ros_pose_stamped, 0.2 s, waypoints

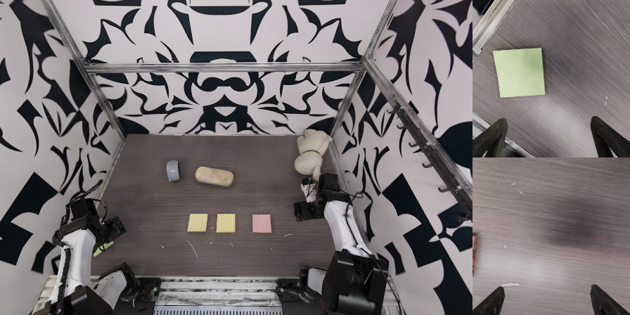R 255 -338 95, 32 6 -95, 17 -99 -1, 89. L 156 412 82, 22 22 -95, 66 -75 -2, 89. Camera -118 -66 901, 62 1 -78, 1 -100 0
right_pose: {position: {x: 0.2553, y: -0.3378, z: 0.0954}, orientation: {x: -0.983, y: -0.083, z: -0.162, w: 0.018}}
right_gripper: {position: 0.0890}
left_pose: {position: {x: 0.1561, y: 0.4123, z: 0.0823}, orientation: {x: -0.925, y: -0.345, z: -0.141, w: 0.066}}
left_gripper: {position: 0.0889}

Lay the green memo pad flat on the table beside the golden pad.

right_pose: {position: {x: 0.2554, y: -0.3378, z: 0.0955}, orientation: {x: -0.983, y: -0.083, z: -0.162, w: 0.018}}
right_gripper: {position: 0.0897}
left_pose: {position: {x: 0.1707, y: 0.4410, z: 0.0882}, orientation: {x: -0.927, y: -0.331, z: -0.166, w: 0.058}}
left_gripper: {position: 0.0898}
